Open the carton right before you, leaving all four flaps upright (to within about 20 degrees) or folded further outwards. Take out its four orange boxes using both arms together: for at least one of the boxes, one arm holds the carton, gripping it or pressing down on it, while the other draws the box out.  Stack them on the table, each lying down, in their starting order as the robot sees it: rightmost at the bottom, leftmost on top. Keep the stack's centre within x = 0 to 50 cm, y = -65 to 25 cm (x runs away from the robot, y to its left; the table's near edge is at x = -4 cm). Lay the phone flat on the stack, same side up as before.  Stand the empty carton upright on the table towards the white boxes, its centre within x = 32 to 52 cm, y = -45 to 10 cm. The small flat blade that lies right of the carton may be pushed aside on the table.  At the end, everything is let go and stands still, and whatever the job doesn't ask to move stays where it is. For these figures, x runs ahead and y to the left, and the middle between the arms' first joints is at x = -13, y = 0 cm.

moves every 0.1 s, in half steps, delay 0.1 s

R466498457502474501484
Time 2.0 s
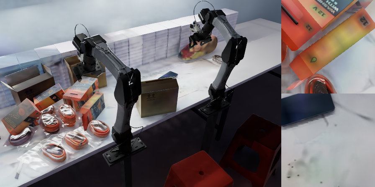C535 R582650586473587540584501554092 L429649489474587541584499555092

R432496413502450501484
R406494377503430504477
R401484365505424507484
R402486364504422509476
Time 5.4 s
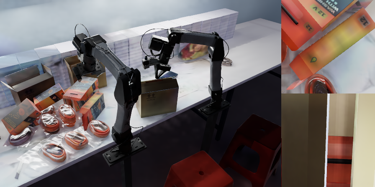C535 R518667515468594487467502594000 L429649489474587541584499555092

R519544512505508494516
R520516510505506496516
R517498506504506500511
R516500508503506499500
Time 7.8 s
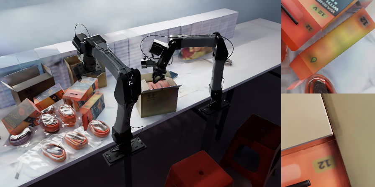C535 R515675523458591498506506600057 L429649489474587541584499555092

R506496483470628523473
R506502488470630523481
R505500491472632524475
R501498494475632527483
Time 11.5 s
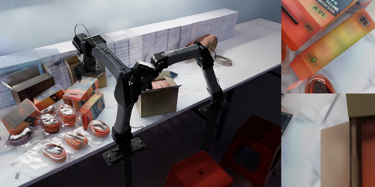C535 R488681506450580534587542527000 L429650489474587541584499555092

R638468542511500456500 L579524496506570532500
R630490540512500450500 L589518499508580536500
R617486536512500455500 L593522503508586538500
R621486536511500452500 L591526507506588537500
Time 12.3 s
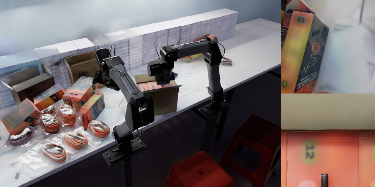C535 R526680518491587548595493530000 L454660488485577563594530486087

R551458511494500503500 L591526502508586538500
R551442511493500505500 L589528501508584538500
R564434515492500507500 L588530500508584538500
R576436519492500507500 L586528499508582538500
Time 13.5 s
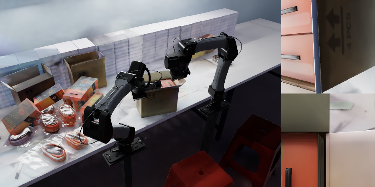C535 R544674523487588546595498530031 L498672491524571566518563425050

R458500485495500506508 L496514516500488500476
R461490484493500510500 L501512512500494500486
R468484488493500510500 L502510510498496499488
R474482489493500510500 L502508505498498499494
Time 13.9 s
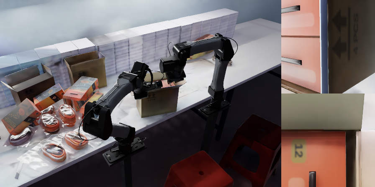C535 R539678522489588546595497530040 L498674493521571567520564426019

R482480491493500510500 L503504504
R486480493493500510500 L503502504
R488478494493500510500 L503502504
R488478494493500510500 L503502504
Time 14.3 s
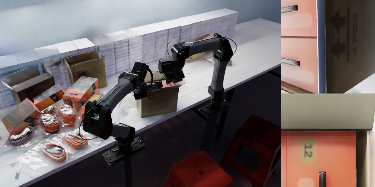C535 R537679521488588546595497530040 L498674494520572567520563425015

R488478494493500510500
R489480494493500510500
R494484495494500508500
R497488496497500505500
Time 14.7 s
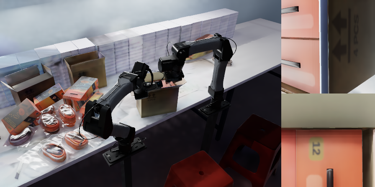C535 R536677520486588545595500530040 L498674494520572567521563425015

R499488497
R500490500
R502494501
R504494502
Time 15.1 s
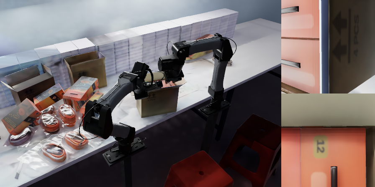C535 R536677520485589544595501530040 L498674494520572567521563425015

R504494502
R502496501
hold
hold
hold
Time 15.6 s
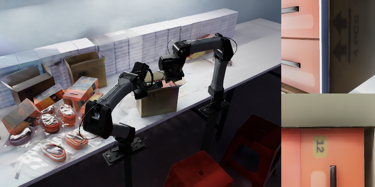C535 R536676520484589543595502530040 L498674494520572567521563425015

R508504511499500502500 L499504497500500500484
R514506521498502504500 L499510497497500501484
R519512519 L500508496
R519522516 L498510495
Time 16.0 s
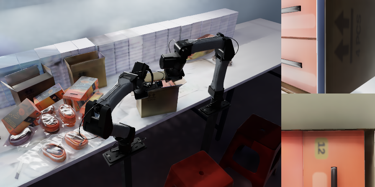C535 R536675521481588543595507529040 L498674494520571567521564426001

R512534506500498491500 L498510495
R512540502501498489500 L500508496
R511532501501498489500 L501510494
R508524502500500491500 L500508496
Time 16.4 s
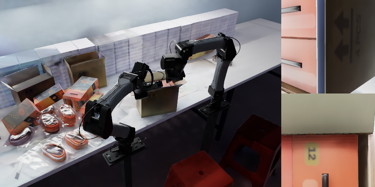C535 R537677522481589542595506529040 L498674494520571567521564426001

R506520501499500493500 L498508495
R504520500499500493500 L500508496
R504522500500498491500 L500508496
R504526497498498490500 L500508496
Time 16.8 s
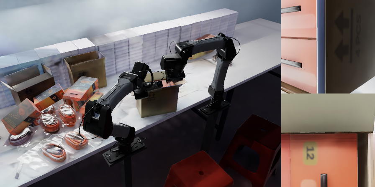C535 R537678522481589542595506529040 L498674494520571567521564426001

R505536494497498487500 L500508496
R506544489495498484500 L500508496
R498546486495498484505 L500508496
R489544483495498484505 L500508496
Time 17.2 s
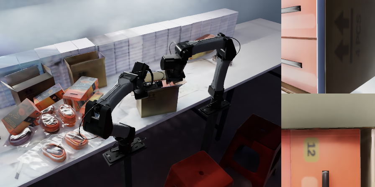C535 R537679521481590540595507529042 L498674494520571567521564426002

R487542486497498485509 L500508496
R487542486497498485507 L500508496
R489540487498498486518 L500508496
R489538490498498486514 L500508496
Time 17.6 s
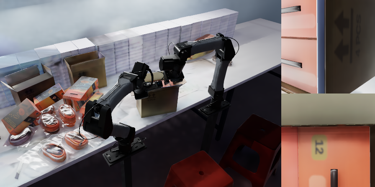C535 R535679520481590540595507529055 L498674494520571567521564426002

R495530497501500489507 L499506497
R499524502502500492500 L499506497
R498518504503500495500 L499506497
R497514505506500497500 L499506497
R496508507507500499500 L499506497
R494504511508500502500 L501506498
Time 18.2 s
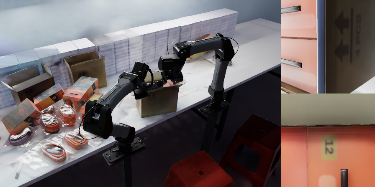C535 R534679520480590539595508529066 L498674494520571567521564426002

R497498514507500504500 L501506498
R500498513508500502500 L499506497
R503500511506500501500 L499506497
R502504510505500498500 L499506497
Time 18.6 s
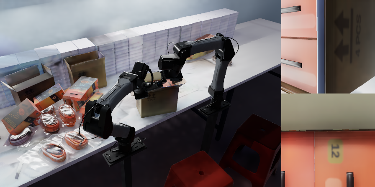C535 R533678520478589540595510529066 L498674494520571567521564426002

R503506508 L499506497
R503506508 L499506497
R503506508 L501506498
R503506508 L502506496
R503508506 L499506497
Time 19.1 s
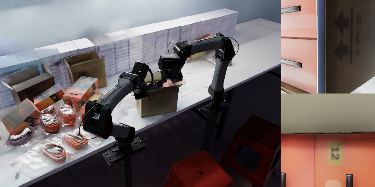C535 R533677520478588541595510529066 L498674494520571567521564426002

R503508504 L499506497
R503506504 L499506497
L501506498
L501506498
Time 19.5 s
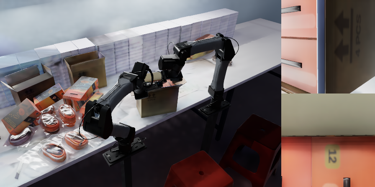C535 R533678521478588542595509530066 L498674494520571567521564426002

L499506497
L499506497
R510498503500500500477 L500500500500500500499
R518494505498500499477 L501494503503500499499
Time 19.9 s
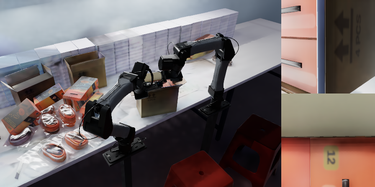C535 R533678521479588542595509530060 L498674494520571567521564426002

R526494507497500501488 L501494503
R528494508 L499494502
R529500506 L499496502
R525506504498500499500 L499496502
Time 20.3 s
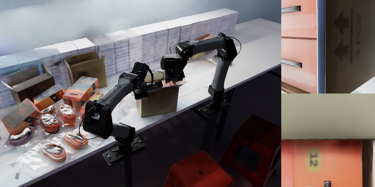C535 R537678523479588543595509529043 L498674494520571567521564426002

R517514498497500496500 L502496501
R516522495496500491500 L502494501
R514532489494500486500 L499496502
R513536484491500482500 L499496502
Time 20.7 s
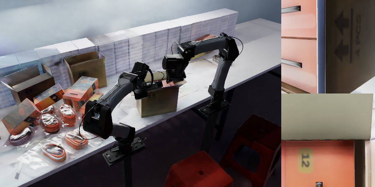C535 R537679523477588542595511529043 L498674494520571567521564426002

R513534484491500482500 L500496500
R506536480492498480500 L502496501
R502532479492498480500 L499496502
R499530477492498480500 L499496502
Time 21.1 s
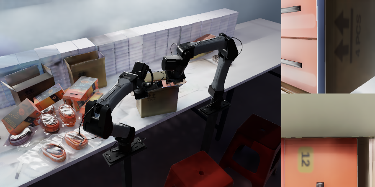C535 R537680523478588542595509529042 L498674494520571567521564426002

R497532476492498480500 L500496500
R493532474490498484500 L500496500
R489532474490498484500 L500496500
R489532474490498484500 L500496500
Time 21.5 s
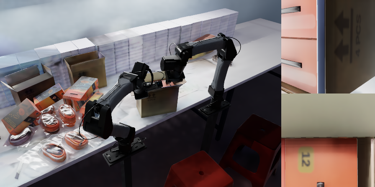C535 R537680522481589542595506530042 L498674494520571567521564426002

R491532473489498486500 L500496500
R495532475489498486500 L500496500
R497532476489498486500 L500496500
R497532476491498486500 L500496500
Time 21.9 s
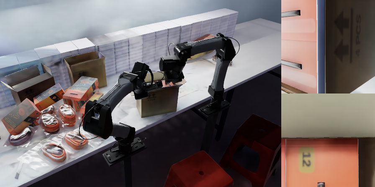C535 R536680522482589543595505530042 L498674494520571567521564426002

R497532476491498486500 L500496500
R497532476490498488500
R497532476489498487500
R497534476489498486500
R497532476489498486500
R497532476490498488500
R497532476490498488500
R499532477490498488500
R495534475490498488510 L500502500498500499499
R491536475489498487510 L499510497497500501499
R491536475489498486512 L499508497
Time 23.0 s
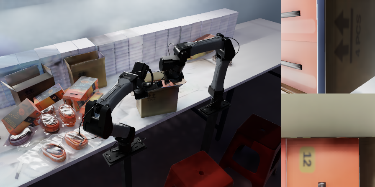C535 R536680522482589542595505530049 L498674494520571567521564426002

R491536475491498486508 L499508497
R488534476490498488512 L499508497
R487532477492498489510 L499508497
R486524479492500494509 L499508497
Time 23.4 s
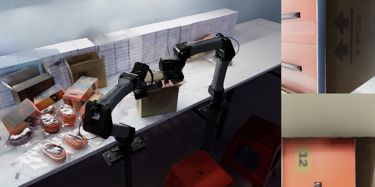C535 R536680522483589543595504530056 L498674494520571567521564426002

R484518483495500497509 L499508497
R482512486496500500509 L499508497
R481508488496500503509 L499508497
R480502490497500505509 L499508497
R481496493498500508509 L499508497
R479492496500500509509 L498508499
R479492496500500509509 L498508499
R479492496500500509509 L499506497
R479492496500500509509 L499506497
R479492496500500509509 L498506499
R479492496500500509509 L498506499
R479492496500500509509 L498506499
R479492496500500509509 L498506499
R479492496500500509509 L498506499
R479492496500500509509 L499506497
R479492496500500509509 L498506499
